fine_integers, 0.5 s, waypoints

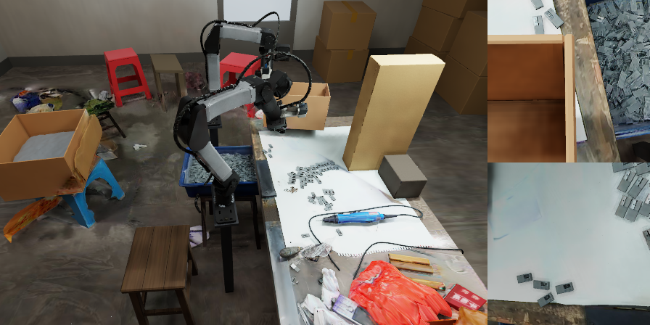R 240 -162 473, 45 33 -83, -8 -91 -40, 42. L 246 167 448, -13 -56 -82, -97 25 -2, 2. Camera -40 -1077 1091, 11 76 -64, 99 -15 0
23968,-16198,47307,-26731,2495,-6182,4167,24614,16707,44826,15938,-20785,5203,240

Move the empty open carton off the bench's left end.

23954,-14487,45366,-27232,-1807,-4597,4196,6666,7725,45018,17106,-19934,5181,24
